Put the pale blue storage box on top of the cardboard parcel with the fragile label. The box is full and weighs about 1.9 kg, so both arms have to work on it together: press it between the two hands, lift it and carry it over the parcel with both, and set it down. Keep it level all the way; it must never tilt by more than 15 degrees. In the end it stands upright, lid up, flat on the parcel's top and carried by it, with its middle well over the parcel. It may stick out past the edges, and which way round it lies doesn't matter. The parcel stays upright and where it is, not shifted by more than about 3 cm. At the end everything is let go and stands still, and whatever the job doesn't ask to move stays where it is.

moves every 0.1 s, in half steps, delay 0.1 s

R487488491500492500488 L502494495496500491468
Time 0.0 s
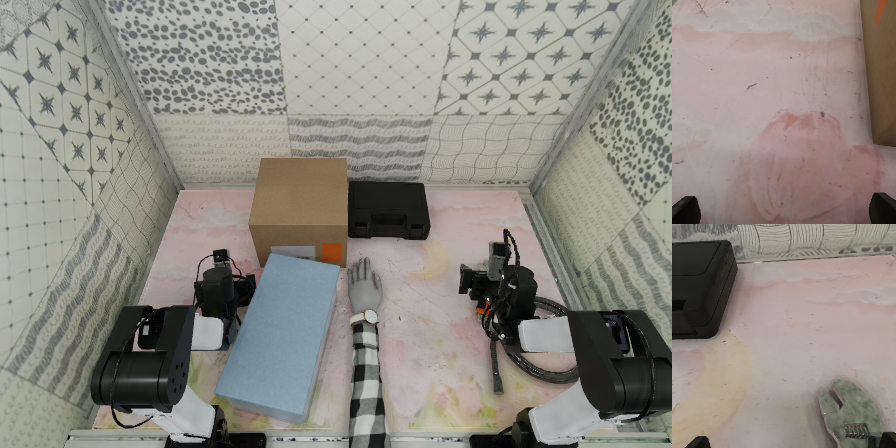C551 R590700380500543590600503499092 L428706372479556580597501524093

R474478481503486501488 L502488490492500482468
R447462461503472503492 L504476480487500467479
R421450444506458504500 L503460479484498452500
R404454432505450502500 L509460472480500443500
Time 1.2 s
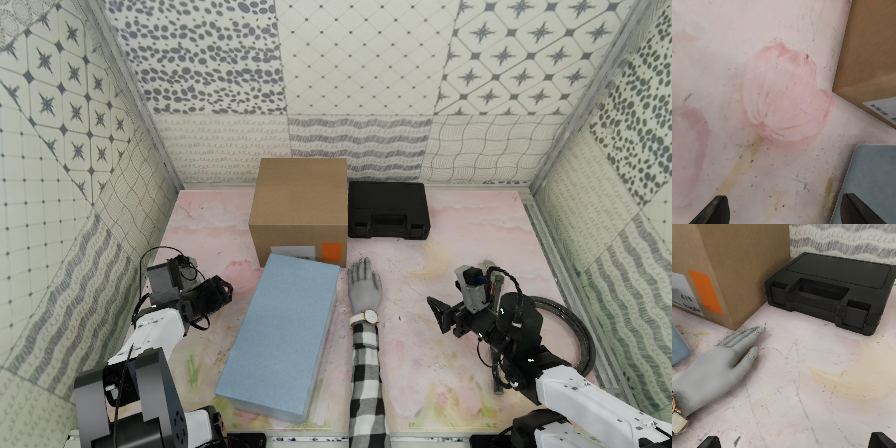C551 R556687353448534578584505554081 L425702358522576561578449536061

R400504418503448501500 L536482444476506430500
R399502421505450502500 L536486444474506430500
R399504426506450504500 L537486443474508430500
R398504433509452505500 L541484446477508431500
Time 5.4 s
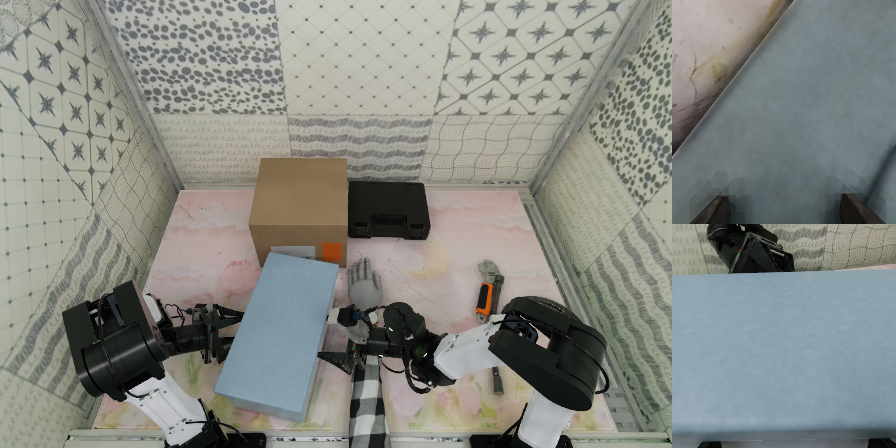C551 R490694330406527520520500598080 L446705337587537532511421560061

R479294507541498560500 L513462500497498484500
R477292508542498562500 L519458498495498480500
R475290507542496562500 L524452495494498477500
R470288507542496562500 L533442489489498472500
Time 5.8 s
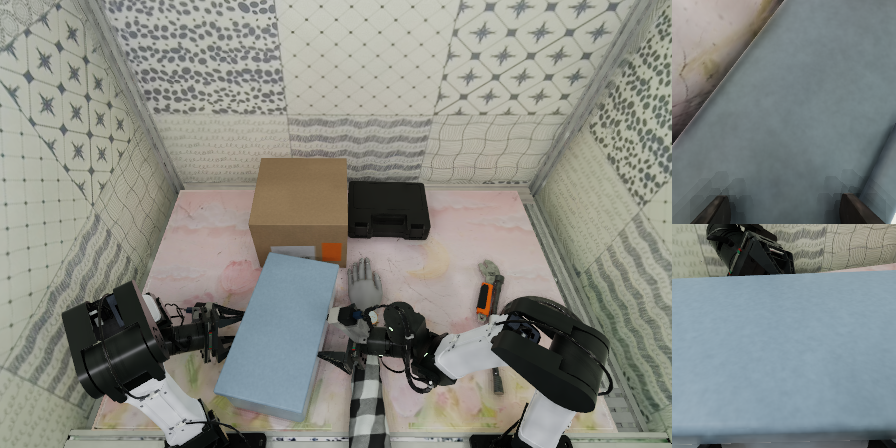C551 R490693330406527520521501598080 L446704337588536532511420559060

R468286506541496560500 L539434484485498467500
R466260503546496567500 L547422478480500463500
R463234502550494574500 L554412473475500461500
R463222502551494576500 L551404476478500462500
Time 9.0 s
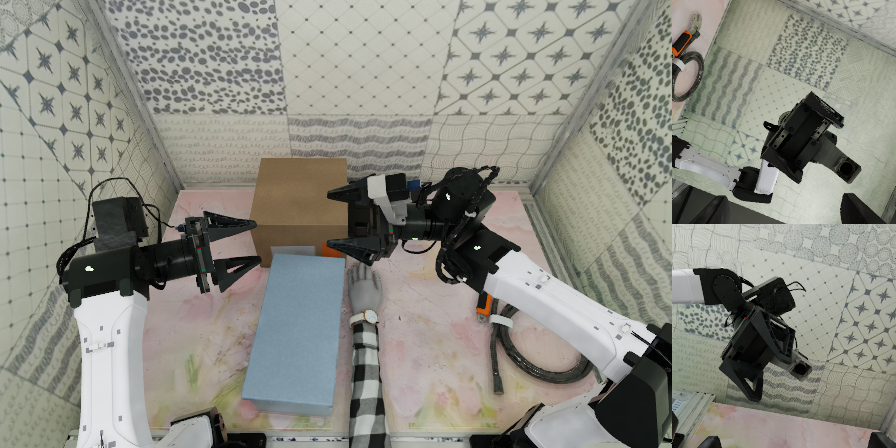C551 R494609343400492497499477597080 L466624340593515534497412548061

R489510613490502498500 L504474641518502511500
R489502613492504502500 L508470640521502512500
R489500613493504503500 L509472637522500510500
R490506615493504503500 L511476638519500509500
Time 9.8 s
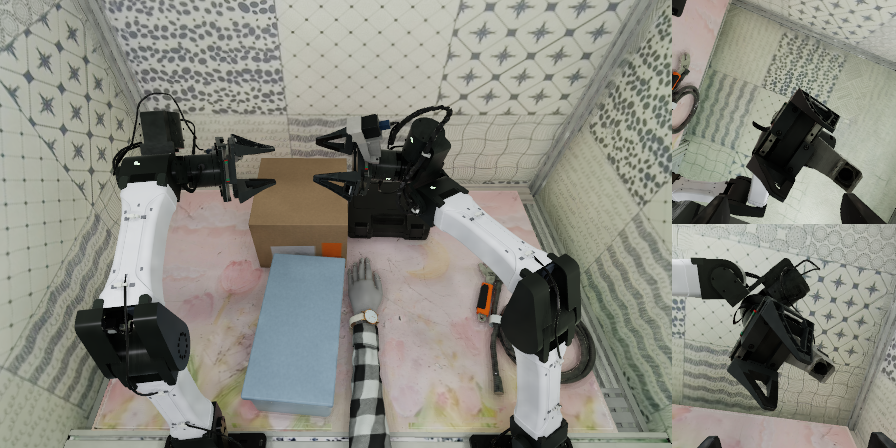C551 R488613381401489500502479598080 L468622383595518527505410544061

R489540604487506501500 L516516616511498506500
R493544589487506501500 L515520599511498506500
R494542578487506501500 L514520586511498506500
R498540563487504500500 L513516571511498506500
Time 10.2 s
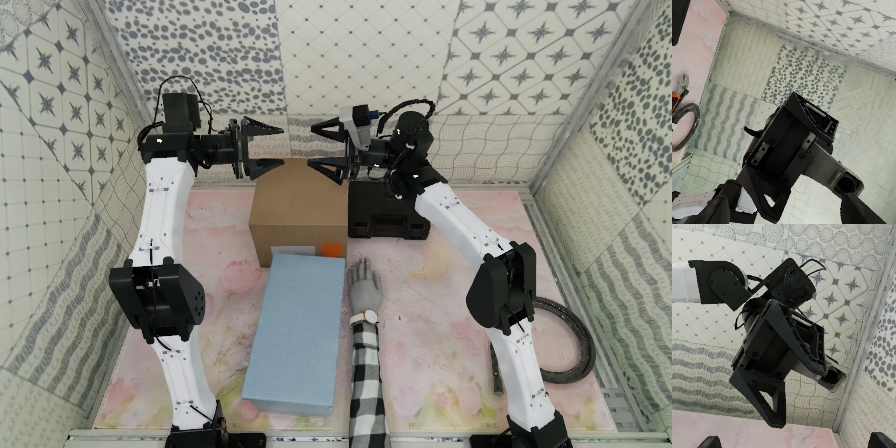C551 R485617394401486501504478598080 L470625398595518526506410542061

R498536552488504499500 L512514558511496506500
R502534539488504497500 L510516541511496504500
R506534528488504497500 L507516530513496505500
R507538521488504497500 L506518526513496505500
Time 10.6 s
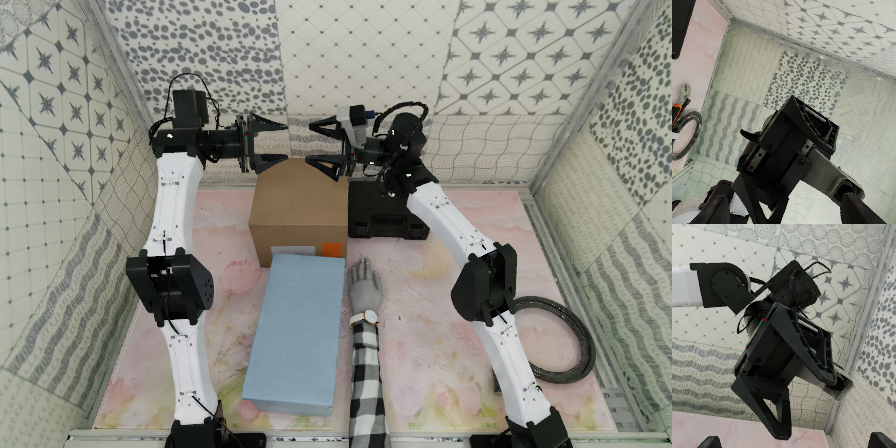C551 R483620400401484501505477597080 L471629406595519525507409542061

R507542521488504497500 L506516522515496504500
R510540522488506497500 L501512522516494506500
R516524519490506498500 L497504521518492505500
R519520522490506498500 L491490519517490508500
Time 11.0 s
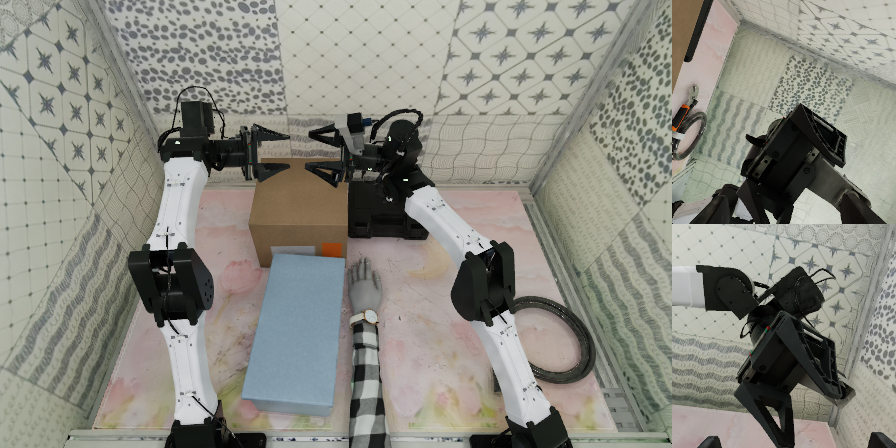C551 R483627402401486501504479598080 L471638408595520524507412546061

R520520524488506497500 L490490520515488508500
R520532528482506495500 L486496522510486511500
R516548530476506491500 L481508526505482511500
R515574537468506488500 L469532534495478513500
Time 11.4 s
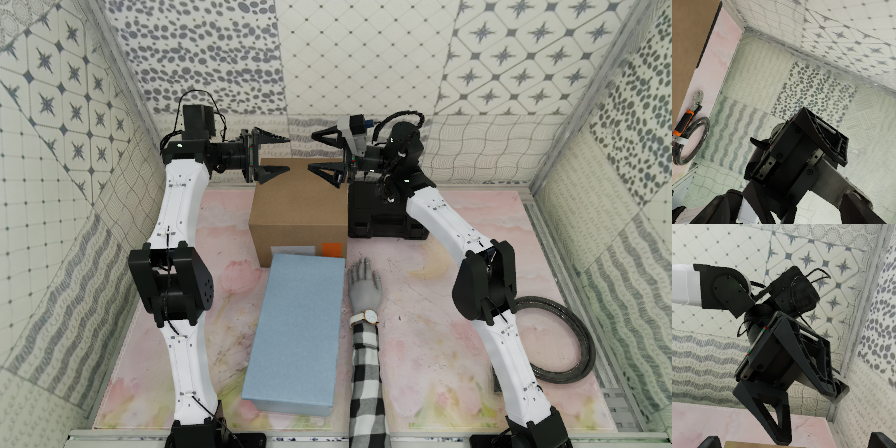C551 R484628404401486502505480598080 L470641410594522527507412547061

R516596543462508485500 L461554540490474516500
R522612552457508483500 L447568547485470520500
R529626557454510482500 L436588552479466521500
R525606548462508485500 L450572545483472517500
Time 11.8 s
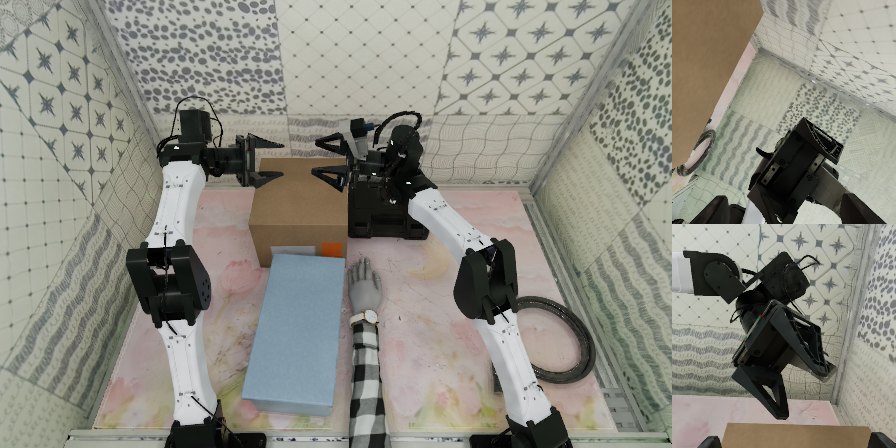C551 R486635407401491505506489599080 L465647412589530533507417555061

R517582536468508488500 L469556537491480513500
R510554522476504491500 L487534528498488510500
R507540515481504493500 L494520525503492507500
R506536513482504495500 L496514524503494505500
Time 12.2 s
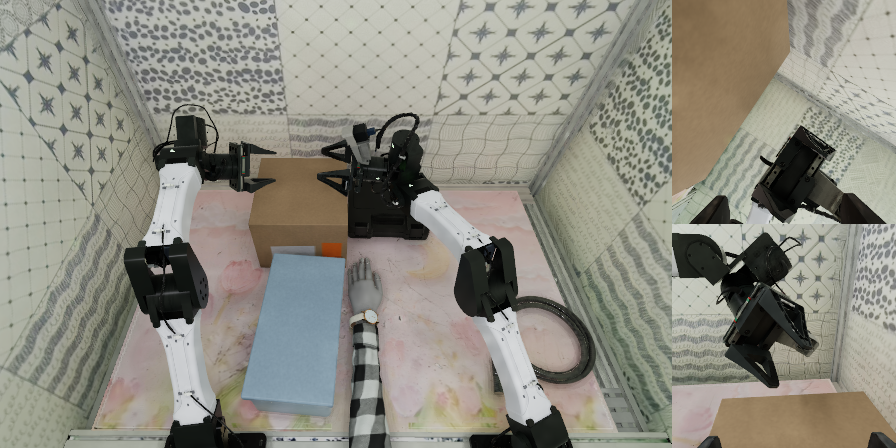C551 R488643411400495508508496600080 L460653413585536537506421561061

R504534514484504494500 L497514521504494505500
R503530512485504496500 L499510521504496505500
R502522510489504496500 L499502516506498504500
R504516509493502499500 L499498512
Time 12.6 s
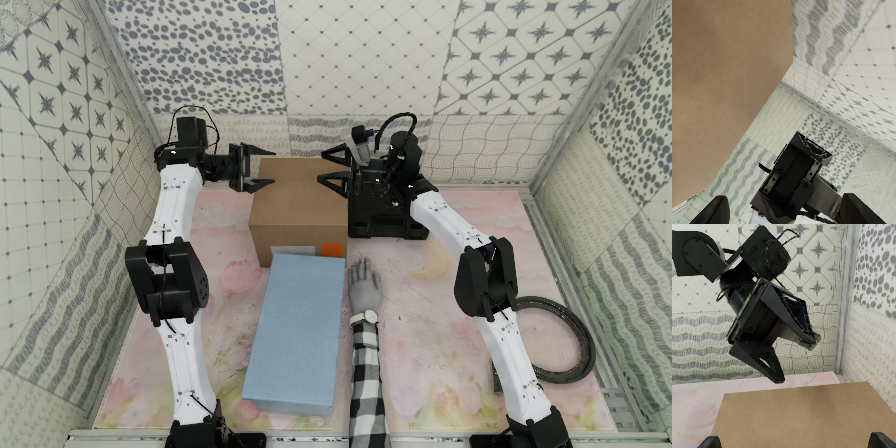C551 R488646411400497508508501600080 L459656415584538539506422562061

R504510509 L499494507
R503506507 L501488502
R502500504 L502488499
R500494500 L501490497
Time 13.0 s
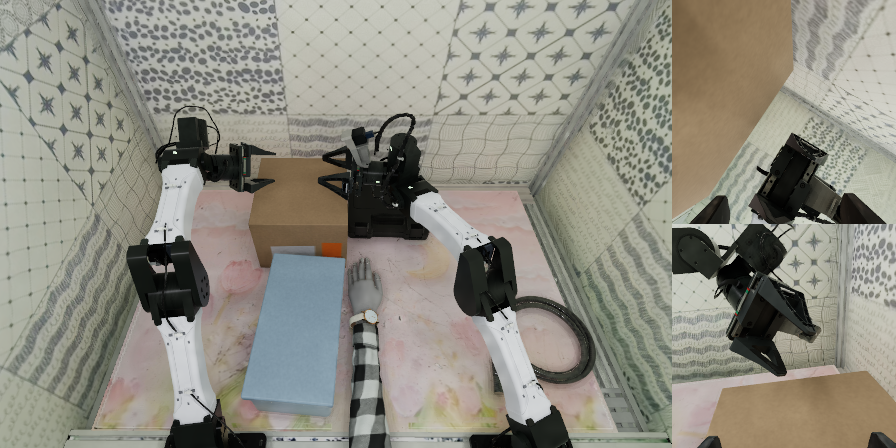C551 R489648413400498509509505599080 L458656416583538540507421561061

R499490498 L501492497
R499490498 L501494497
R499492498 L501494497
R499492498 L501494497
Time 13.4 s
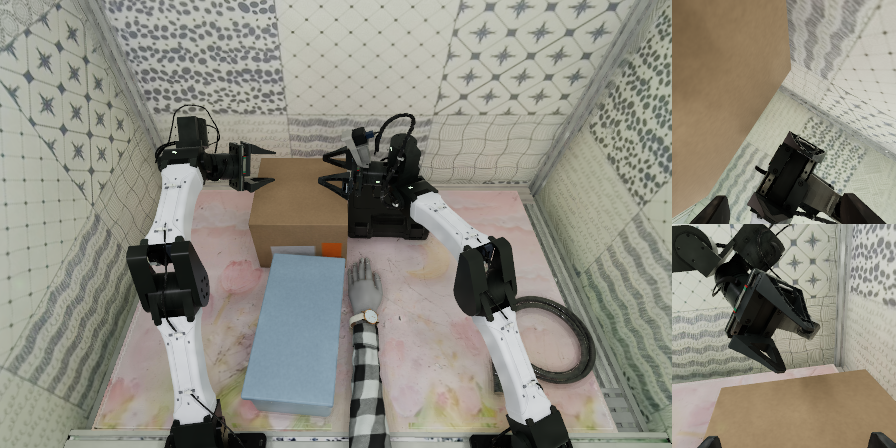C551 R489649413400498509509505599080 L458656417583538541507421561061

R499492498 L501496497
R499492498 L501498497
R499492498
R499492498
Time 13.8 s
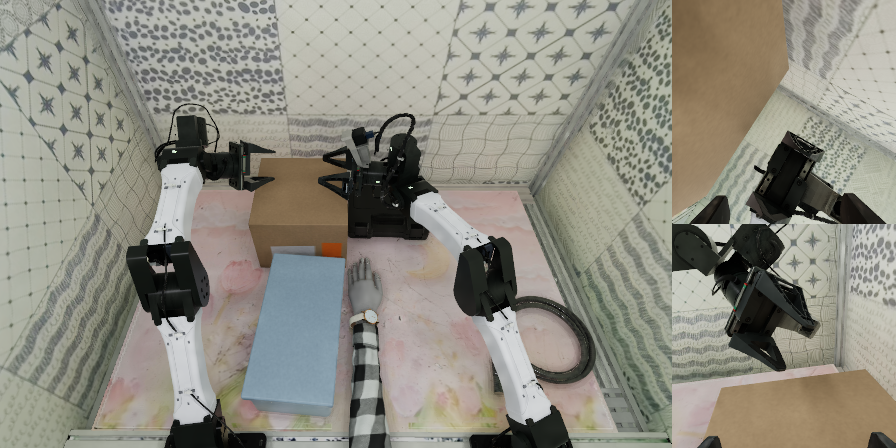C551 R489648413400498509509505599080 L458655417583538541507421560061

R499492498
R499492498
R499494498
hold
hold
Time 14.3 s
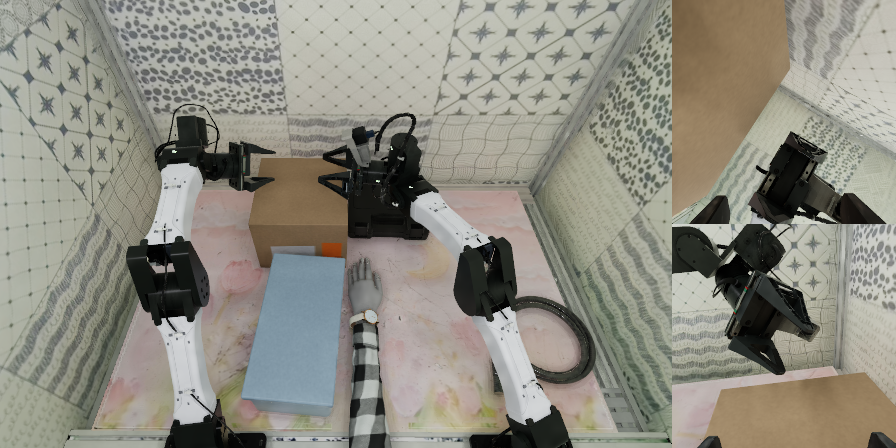C551 R489648413400498509509504600080 L458655416583538540507421561061

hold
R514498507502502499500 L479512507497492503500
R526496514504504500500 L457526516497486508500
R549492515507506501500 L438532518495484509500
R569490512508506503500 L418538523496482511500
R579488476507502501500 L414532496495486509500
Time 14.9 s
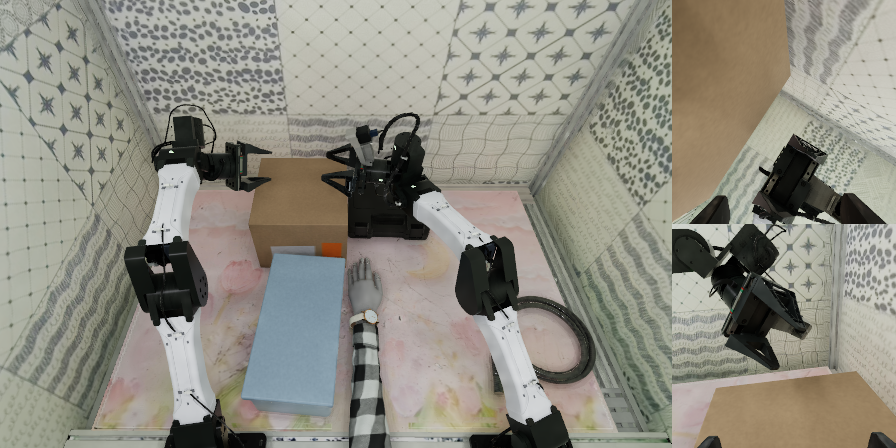C551 R492649415401497512511503599080 L455656417581540543506421561061

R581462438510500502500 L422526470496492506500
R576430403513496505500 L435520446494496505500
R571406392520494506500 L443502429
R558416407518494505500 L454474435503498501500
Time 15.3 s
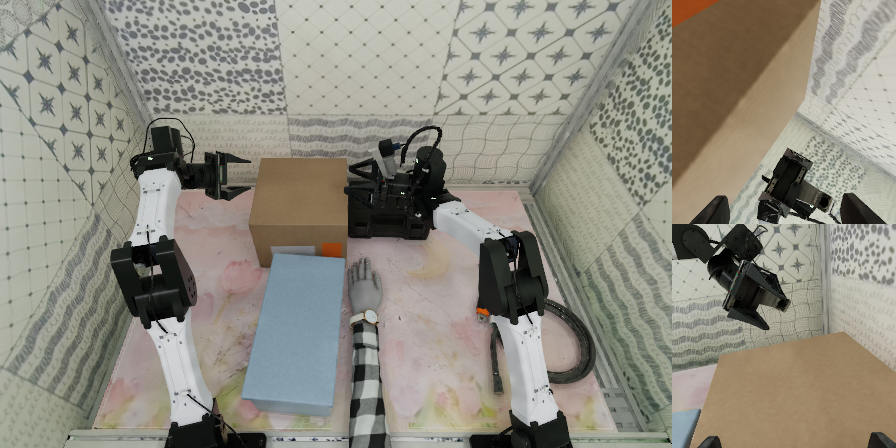C551 R504656412401501516516510598080 L443662415578543546505423564061

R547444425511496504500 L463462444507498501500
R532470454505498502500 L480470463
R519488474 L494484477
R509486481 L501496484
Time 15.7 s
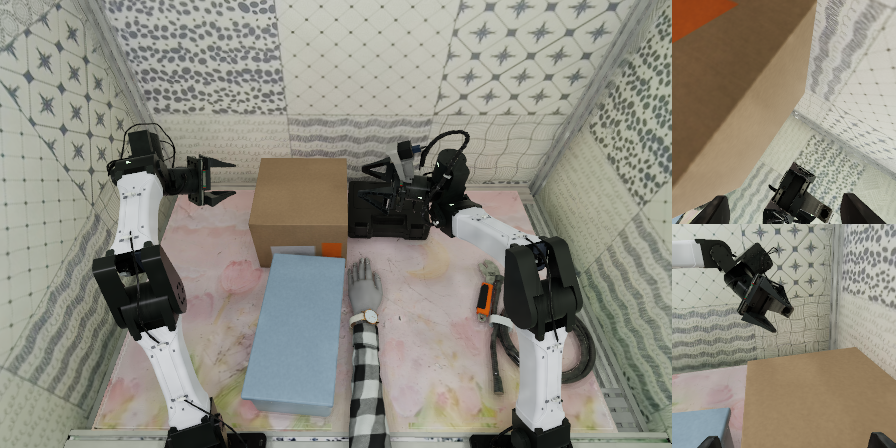C551 R511647401401498514514504599080 L436658408576543548505422562061

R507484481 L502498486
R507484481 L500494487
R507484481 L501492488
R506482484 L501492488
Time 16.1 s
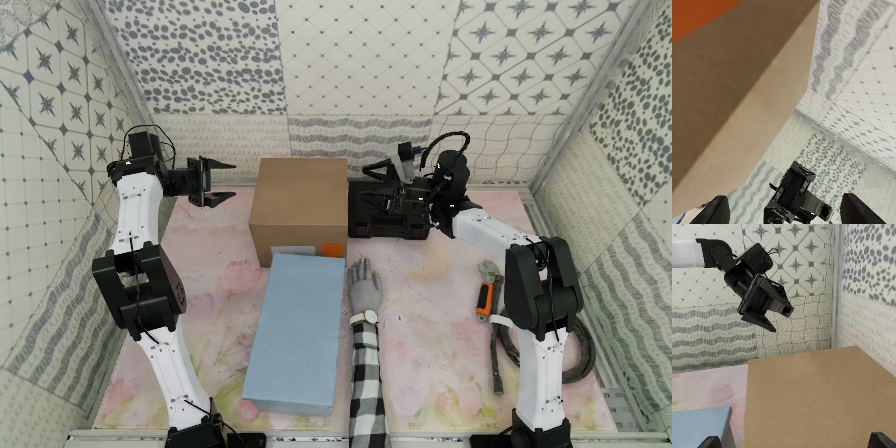C551 R512647400401498514514504599080 L436659407576543548505422563061

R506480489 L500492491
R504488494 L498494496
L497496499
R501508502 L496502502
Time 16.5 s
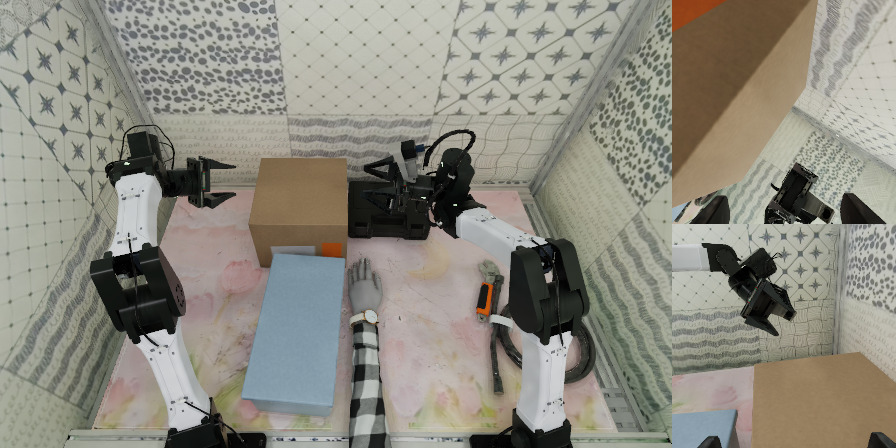C551 R512644398401497513513502599080 L436657406577543548505422562061

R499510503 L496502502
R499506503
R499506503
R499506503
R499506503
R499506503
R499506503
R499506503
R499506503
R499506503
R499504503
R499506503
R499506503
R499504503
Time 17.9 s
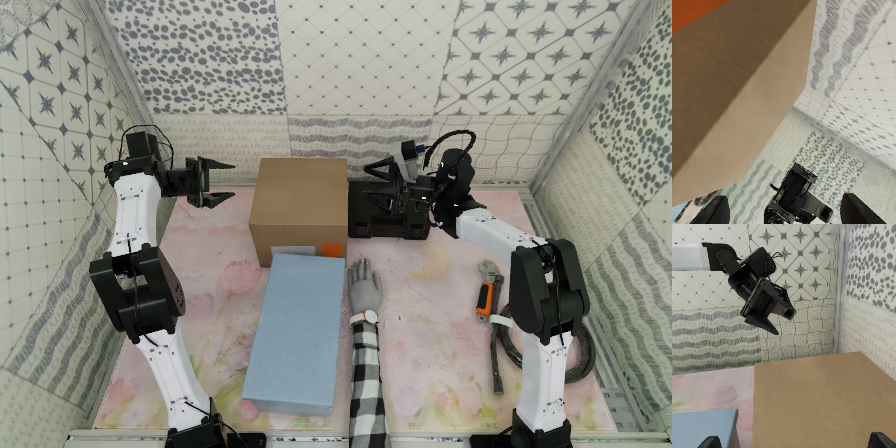C551 R512644398401497513513502599080 L436657406577543548505422562061

R499504503
R499504503 L501504502
R500512480498500496500 L501512479
R501520460 L502520457
R506540422498498492500 L503540417
R509532392506498489500 L502538391505498502500
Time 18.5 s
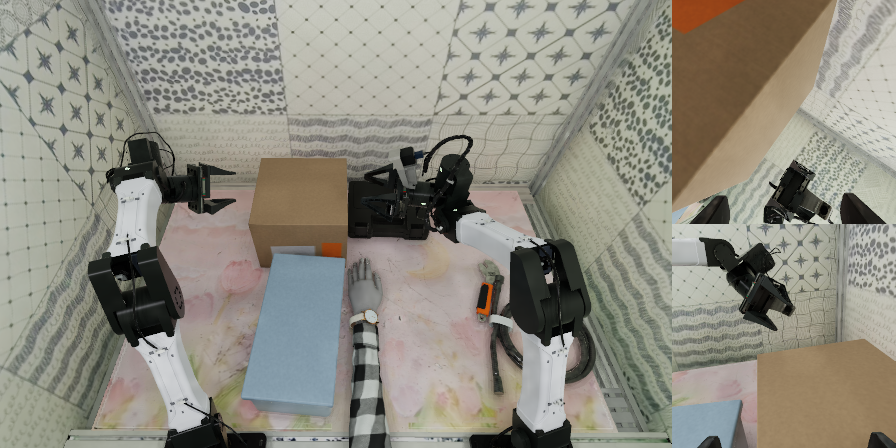C551 R513651396401500513513508599080 L436662402577544546504425566061

R509518377515496489500 L502538380512498503500
R505516372519496489500 L499542384518498505500
R503532377519496489500 L498554391518500505500
R502552382516496486500 L500566392515500504500
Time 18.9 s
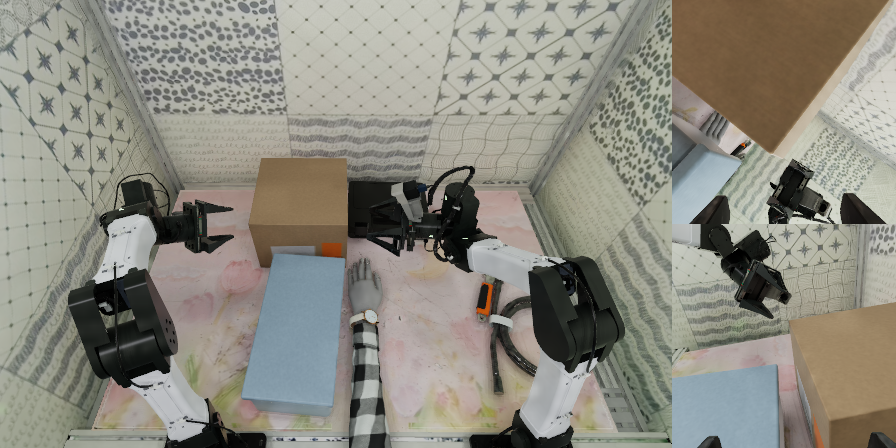C551 R515658380401506512512510599080 L436670384576544547502426567061

R503560388514496487500 L503570393515502504500
R504560390514498487500 L506572389515502504500
R502558391514498487500 L507572391515502504500
R500556392516498488500 L510576389515502504500
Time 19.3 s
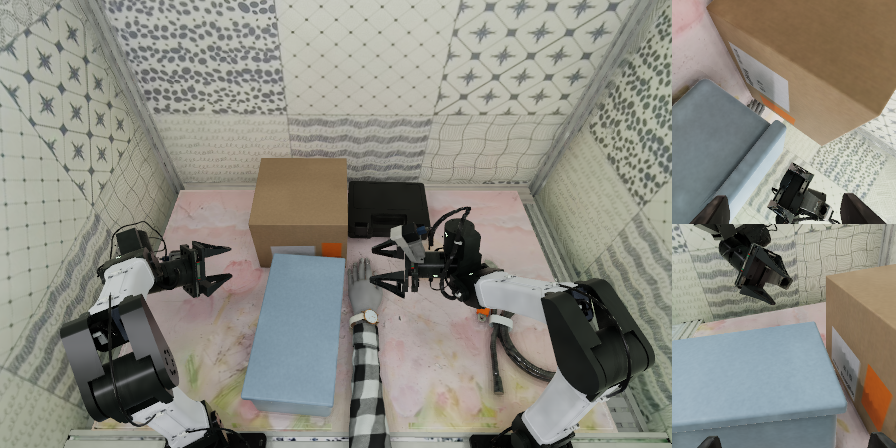C551 R517673359402516509511511599080 L436684363575543550500424565061

R496556396519496489500 L517578390512502503500
R493560400519496489500 L524582390512502503500
R486554418518498492500 L530572402511504504500
R480544434519500493500 L534564416511504504500
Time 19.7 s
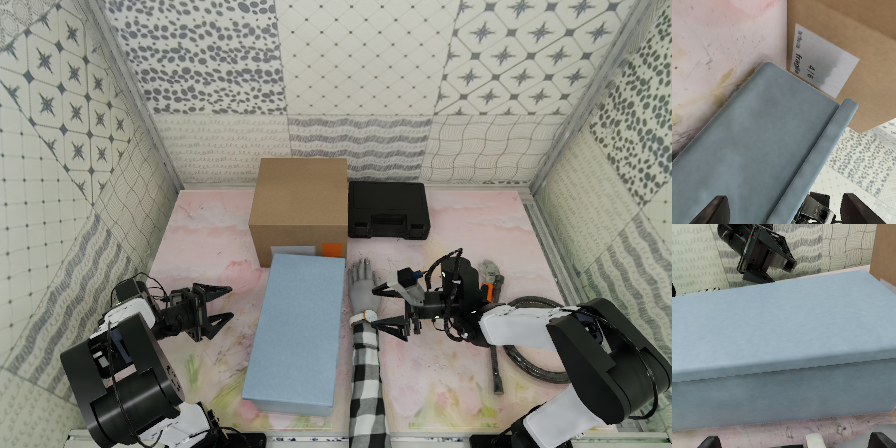C551 R517686342403524506509511599080 L437696347574542552499423564061

R474524463521502497500 L539544442511504504500
R469512481520502500500 L541534459511504504500
R477502498516502501500 L528516480510502502500
R487498501512502503500 L516506492506502499500
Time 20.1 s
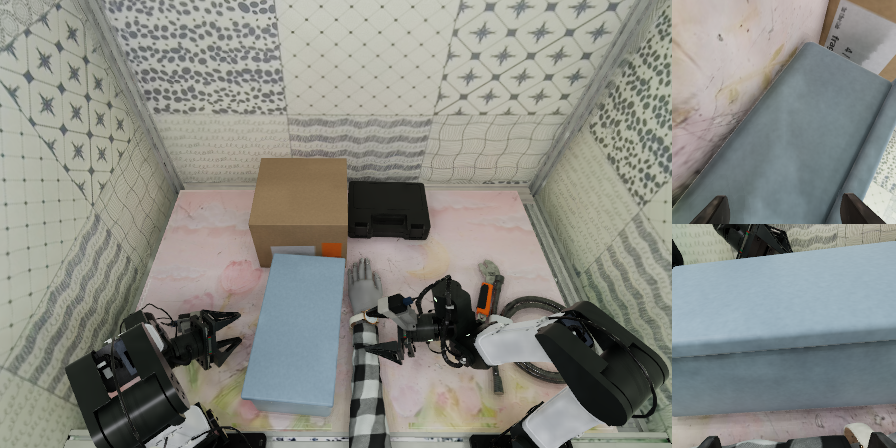C551 R513694332404529505508507599080 L442705336573542553501421561061

R495492503511502504500 L511502495
R497490499508500503500 L512502492
R498494496508500503500 L514502491
R497494495505498502500 L514502491496502495500
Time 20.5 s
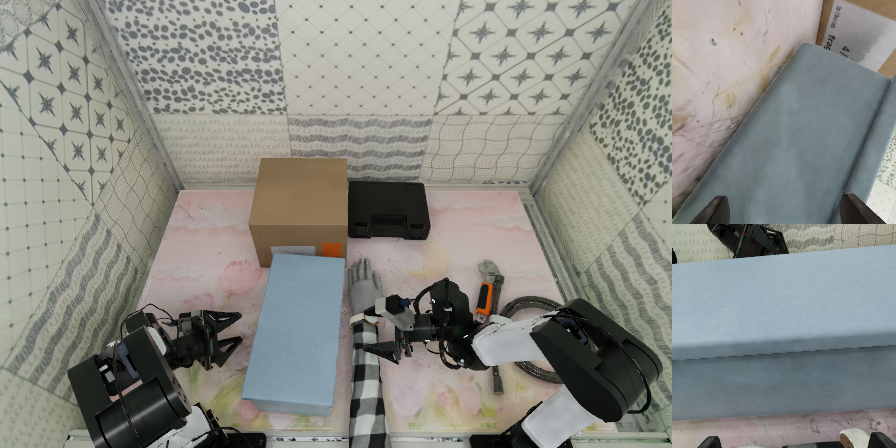C551 R513694333404528507509505599080 L442705337573541554503419558061

R497494495505498502500 L513504490496500495500
R497494497 L509502491
R497494497 L506500493
R499496498
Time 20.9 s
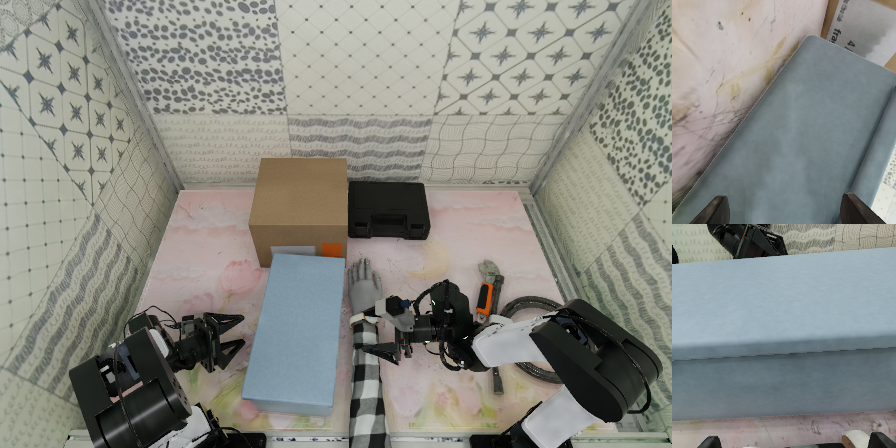C551 R512694333404528507509504600080 L443706335574541554501420560061

hold
hold
hold
R485504505500502500500 L512504503501504497500
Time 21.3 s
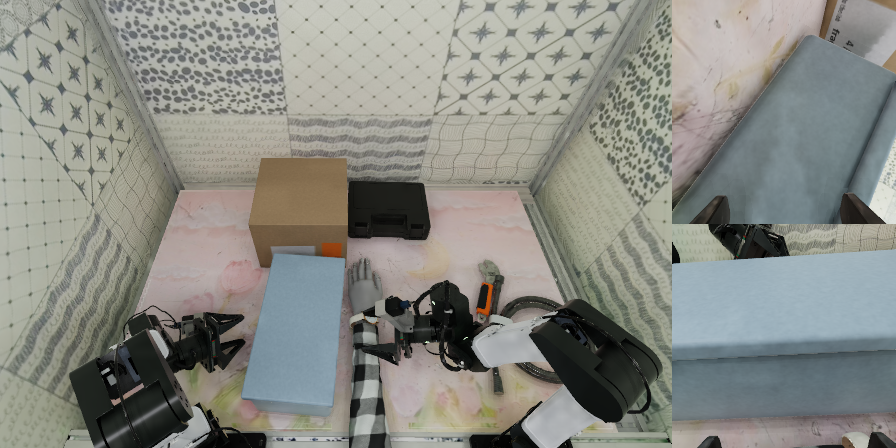C551 R512694332404528507508503600080 L443706335574541554501420559061

R467512511500506500500 L524508504500506496500
R448514511 L537508503501508493500
R439510515 L541506503500508491500
R442496523501504502500 L534500506501508493500
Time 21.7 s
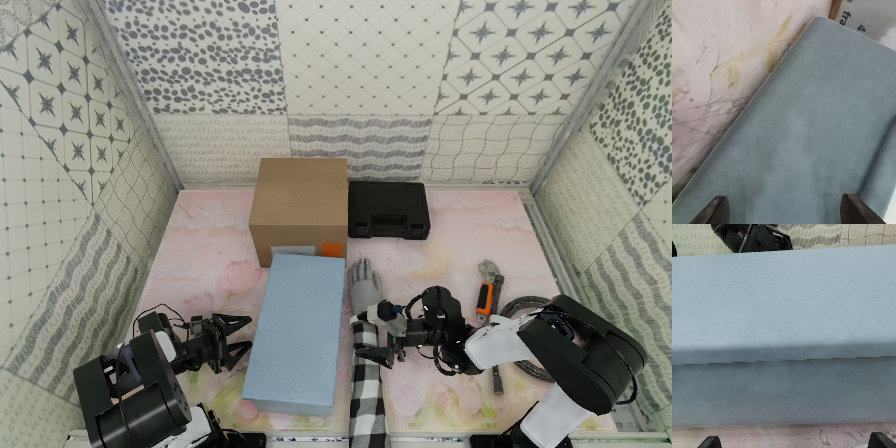C551 R508696331404529507508502600080 L449707335577539550501420560061

R449490524 L527496510503506497500
R458496519 L519496509
R462502513 L520496504502500499500
R467496511496502502500 L516494501
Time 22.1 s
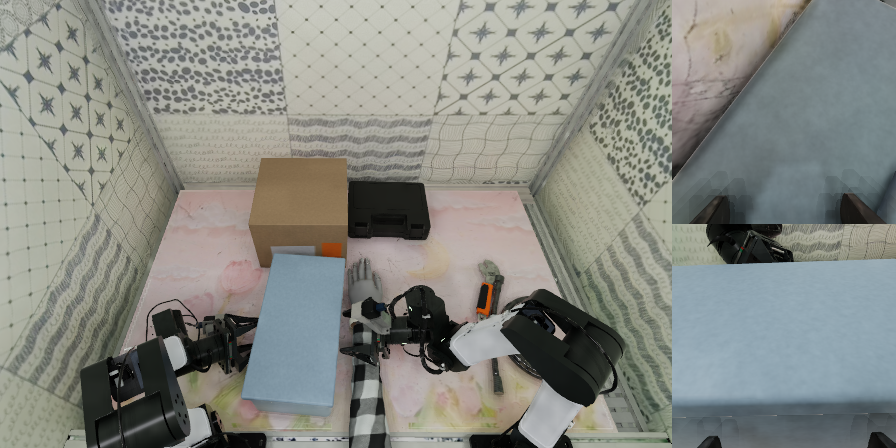C551 R501695332404528507508500600080 L454708334581537546502421561061

R471488513497502503500 L515492500501502497500
R472464515504500509500 L515484500502504495500
R468442517509498515500 L517476499503506492500
R467404520518496525500 L515462500508508490500
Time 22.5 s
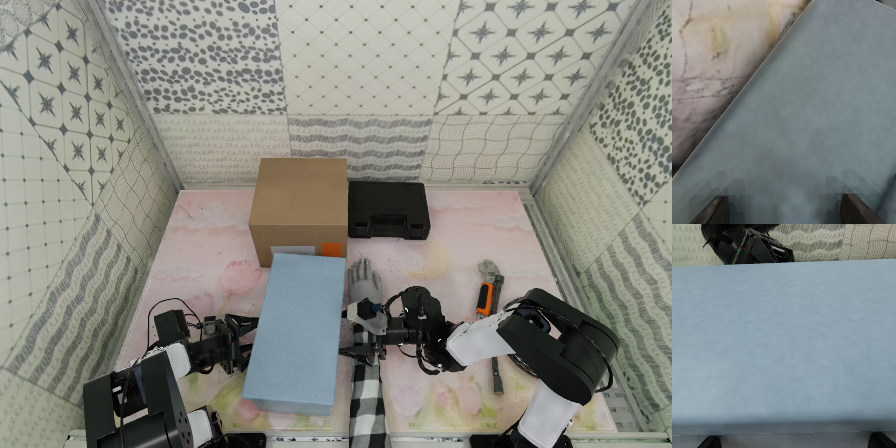C551 R499696332404528507508501600080 L455707334579539548502421561061

R465368520527494534500 L514450502511510486500
R469350519534494539500 L512444503517514483500
R472332520541492545500 L512438508523514483500
R471328518544492548500 L510442508523514483500
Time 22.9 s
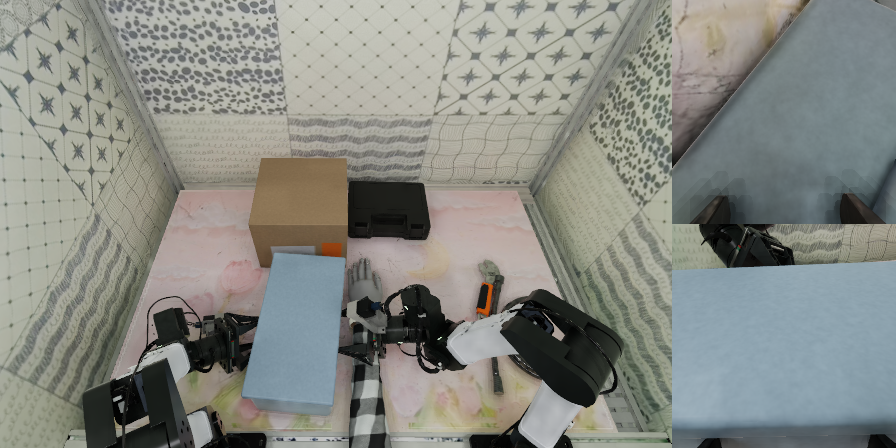C551 R499694332404528507508501600080 L454706334578540547503421562061

R473334517544492548500 L511448506520512482500
R468332517545490550500 L517440503523514478500
R467330513545490550500 L524434500523516474500
R461328511544488548500 L532422494524520467500
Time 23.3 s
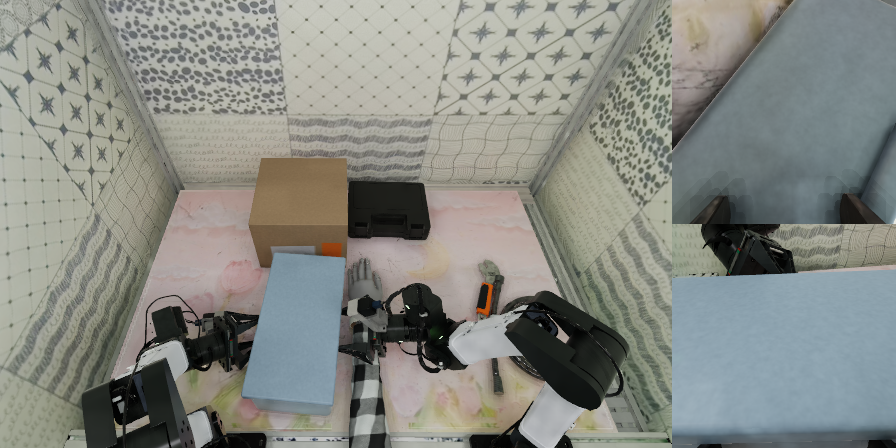C551 R499693332404527508508501600080 L455704334579538547503420560061

R458326509544488548500 L540406486526526457500
R453304504549486552500 L547390478527528450500
R450282501554484559500 L555376472527532443500
R450270501556484560500 L553366476529530444500
R451260503557484562500 L550358479533530447500
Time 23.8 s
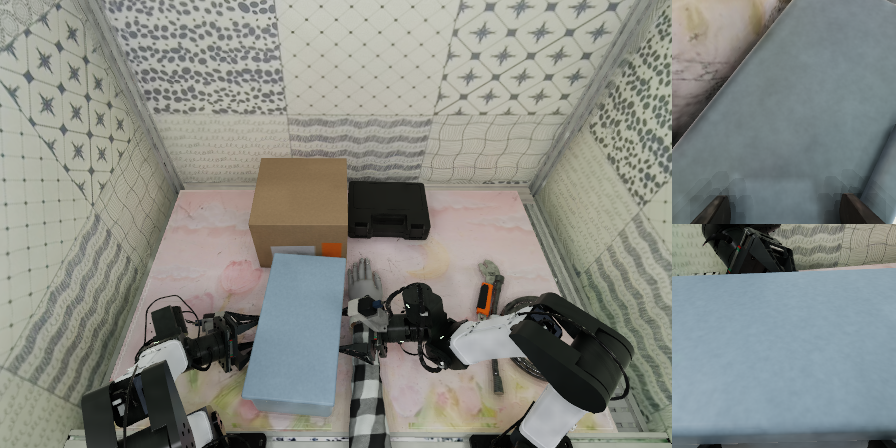C551 R499692332404528507508502600080 L455703334580539546503421561061

R449266504556484560500 L551366481533530447500
R449276504556484560500 L550376479532530445500
R450286501556484560500 L552386478532530445500
R450288501555484561500 L552388478532532445500
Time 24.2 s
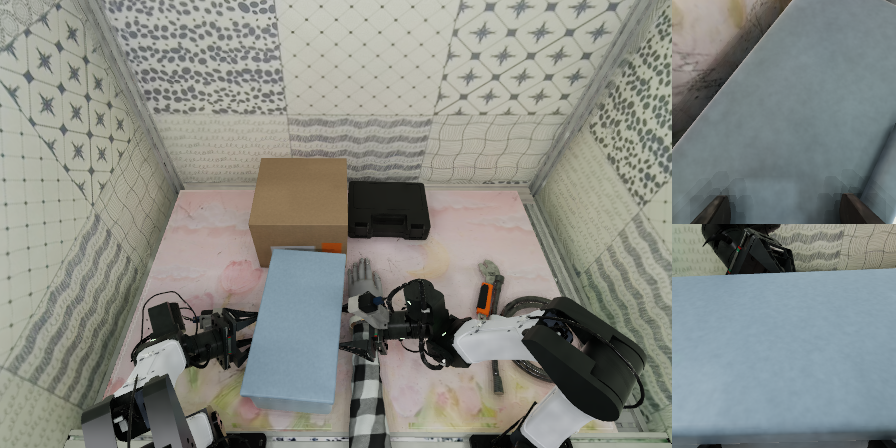C551 R499689332404528507508501600080 L455700334580539547503420561061

R450288501555484561500 L552390478532532445500
R450290501555484561500 L552390478532532445500
R450290501555484561500 L552390478532532445500
R450290501555484561500 L552390478532532445500
R452282500554484559500 L553382476530530446500
R452272500554484559500 L554376473528530445500
R453260500554484559500 L553360471525530444500
R453252500551484558500 L553348471525530444500
R454240497552482560500 L553332471526530446500
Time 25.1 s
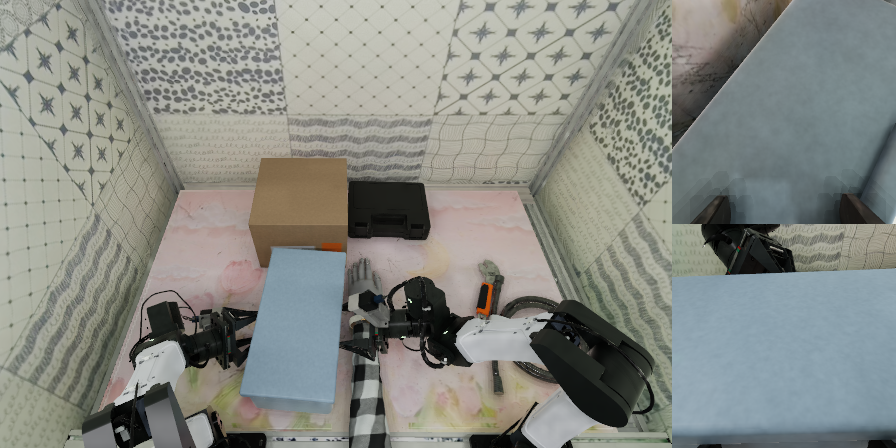C551 R499686332404528507508501600080 L455697334580538547503421561061

R458232495552482560500 L554320468528530445500
R461230492550480560500 L556312465528530447500
R464234490550480560500 L559310461528530447500
R467238487548480560500 L560310459529528449500
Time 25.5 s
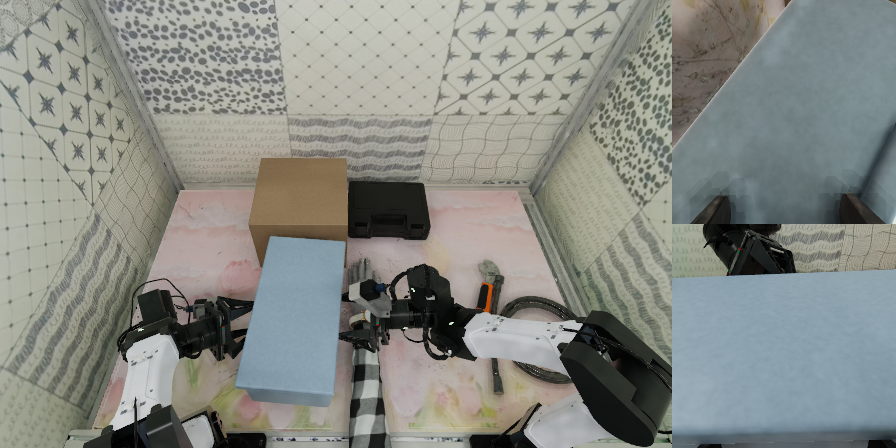C551 R499676333404525507507500600080 L454687335579539547503420560061

R470240483546480556500 L561310456529530449500
R472244482543482555500 L562308453529532449500
R474246481541482554500 L562304453529534449500
R475248479541482554500 L565304450532534450500
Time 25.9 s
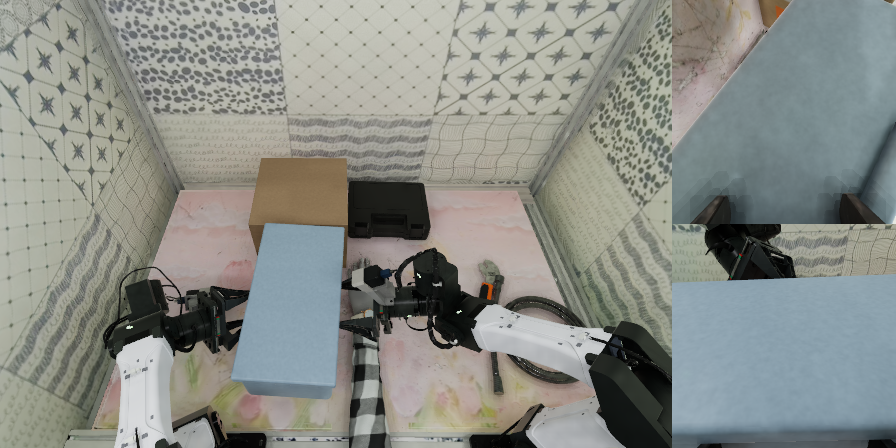C551 R499664334402522505505499600080 L454675334578539550502419559061

R476254476540484552500 L566304447533536452500
R479258474541484549500 L567302445535536453500
R480262472538484549500 L568300442536538455500
R480266472538484549500 L570302441536538455500
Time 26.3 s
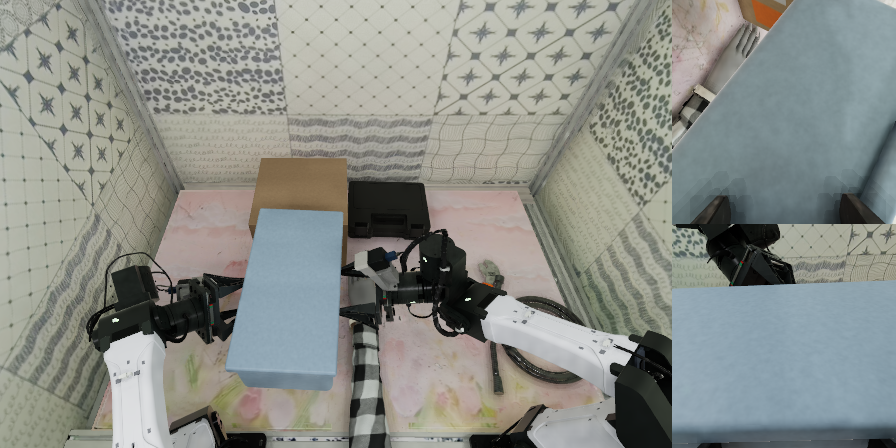C551 R498652334402518503503499600080 L454663334577538552501419559061

R482272471537484547500 L572302436537540456500
R484276470536486545500 L573302435539542455500
R484280470536486545500 L574302432540542457500
R486290469535488543500 L574312432540544457500
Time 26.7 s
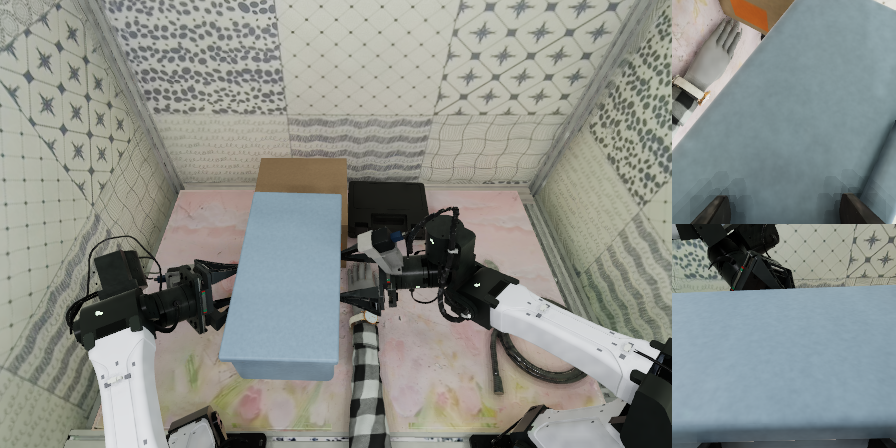C551 R498640335401515501501499600080 L454651334575538554499419559061

R486302469535488543500 L576320431542546458500
R486316469535490541500 L576334431543546460500
R486328469536490540500 L576346431544548462500
R486342469536490540500 L576358431544548462500
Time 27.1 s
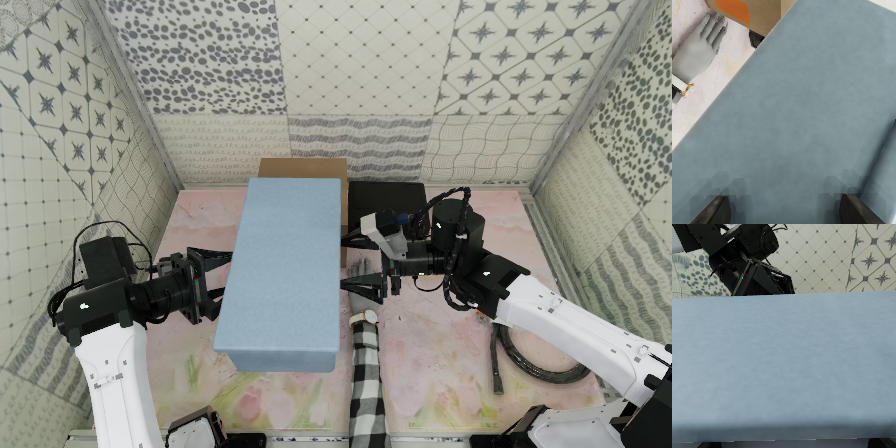C551 R498630335401512501500499600080 L454642334574538555498419559060

R486352469536490540500 L574366432547548463500
R486360469538490540500 L574374432547548463500
R486360469538490540500 L574374432547548463500
R486360469538490540500 L574374432547548463500
R486360469538492540500 L575374434547548463500
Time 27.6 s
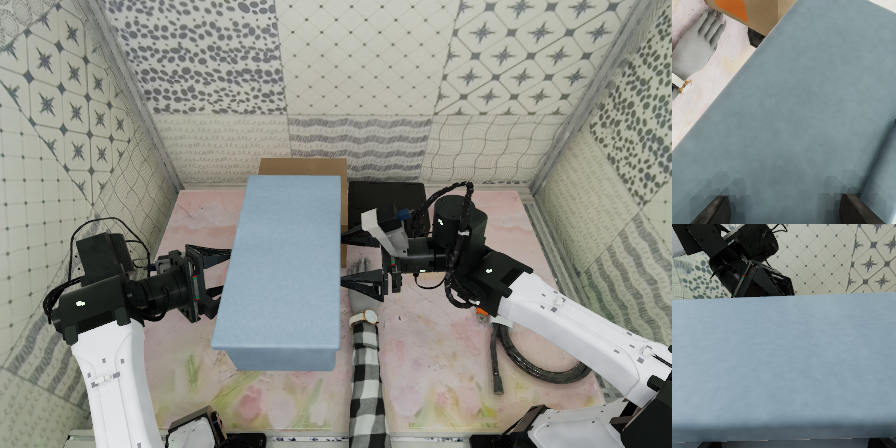C551 R498628335401511500500500600080 L454640334575538555497420560060

R486360469538492540500 L575374434547548463500
R486360469538492540500 L575374434547548463500
R484356479541490541500 L573372448548550466500
R483352488542490542500 L574370464551552467500
R480352509544490542500 L574368488552556469500
R477356526544490542500 L573366506555558472500
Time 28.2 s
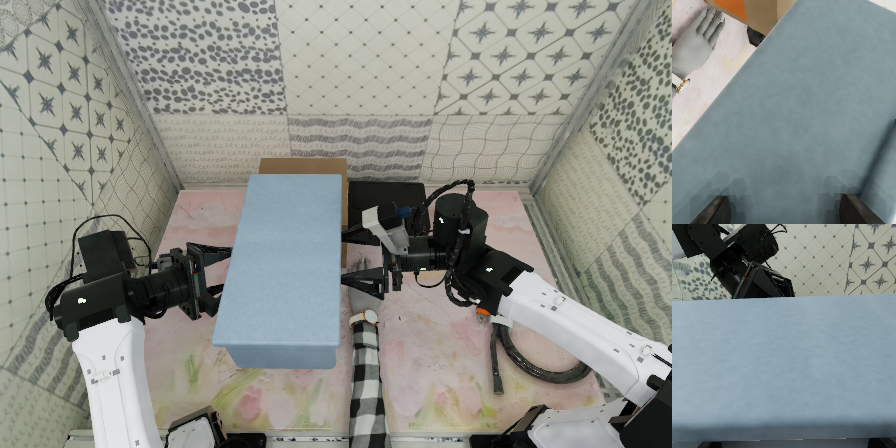C551 R499628336401511501501500600080 L454640335575538554497420560060

R471362547544490542500 L574364527556560474500
R468366559545490541500 L576362540557562476500
R465366567546490542500 L579356547560562477500
R461364567548490542500 L585350549562564476500
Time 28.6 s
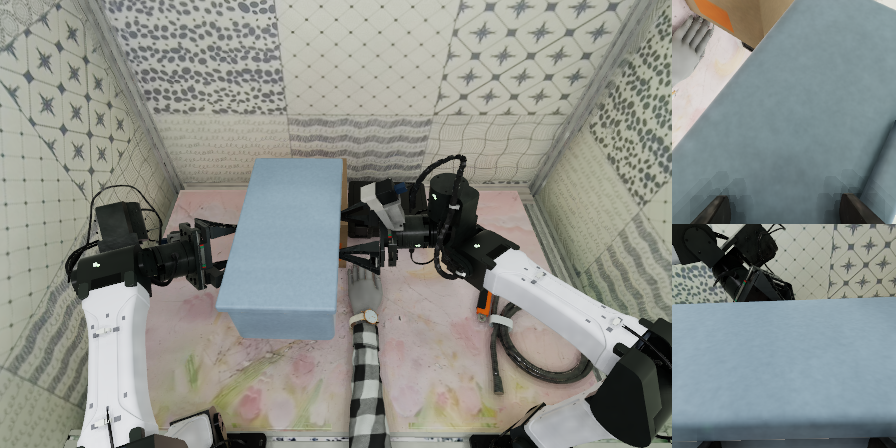C551 R498628350401510503503502600080 L454641350578537551497421562060

R459364563549492539500 L591348544562566476500
R457364560548492537500 L596344541562566476500
R455366556548492537500 L603344541562568476500
R452370553547492535500 L610346537561568474500
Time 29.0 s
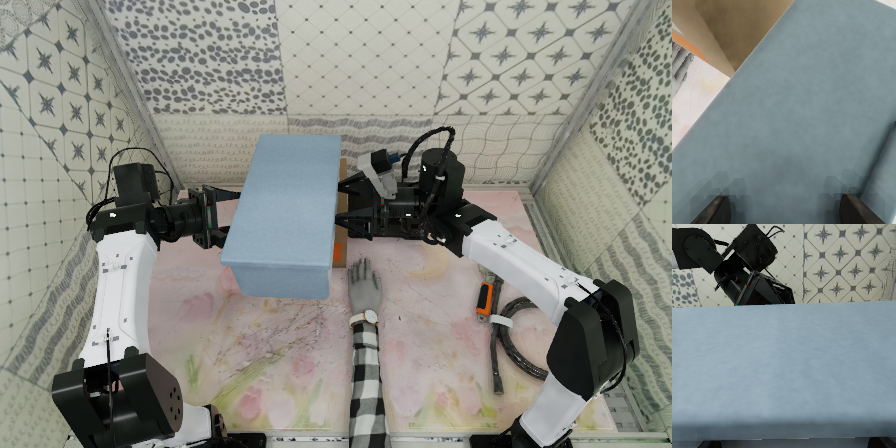C551 R497628367400507505505502600080 L453641368579537549499421562060

R447378553545492534500 L615350535559568475500
R444384550544492533500 L621354532558570473500
R440392548544492533500 L627358531559570475500
R436398543543494531500 L635364530558570473500
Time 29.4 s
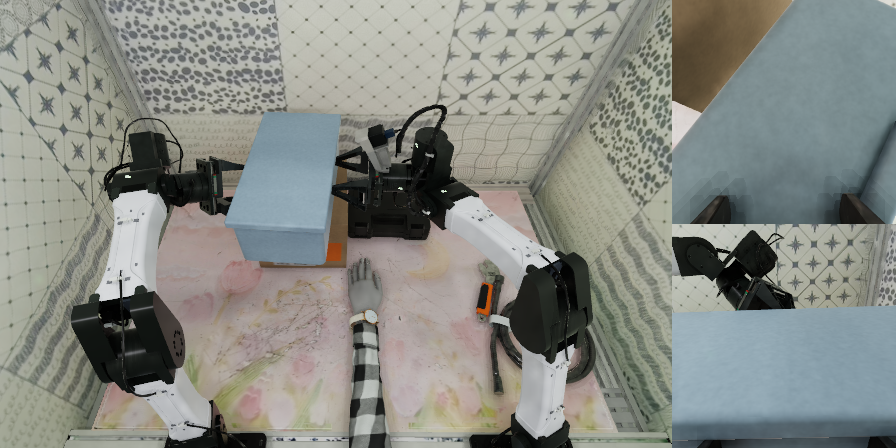C551 R495628388400502508508501600080 L451641390580537547501420561060

R435406530541492532500 L643370517556570474500
R431408519540492530500 L647372507554572475500
R430408502539492528500 L652370489554572475500
R429408489541492527500 L656368476555570472500
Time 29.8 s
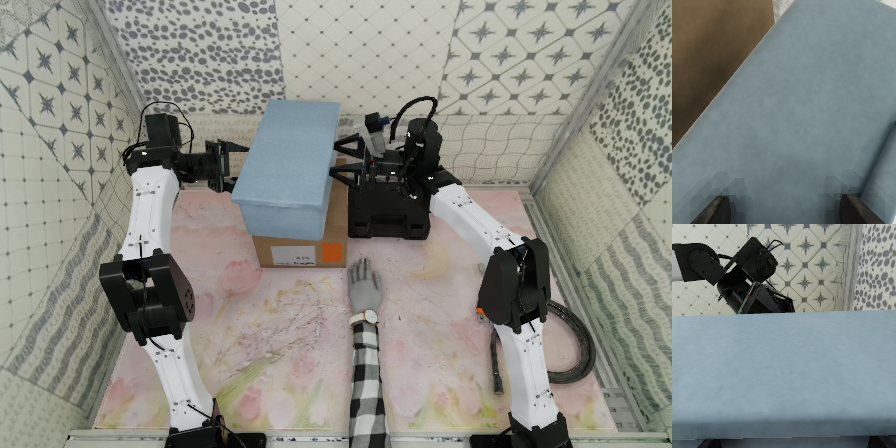C551 R494633405401499511511500599080 L450646408581537545503420560060

R428402468540490525500 L657364453555570472500
R429394456540490525500 L660358446555570472500
R432390443542492524500 L662354436558570473500
R433392432542492524500 L661356425558568473500
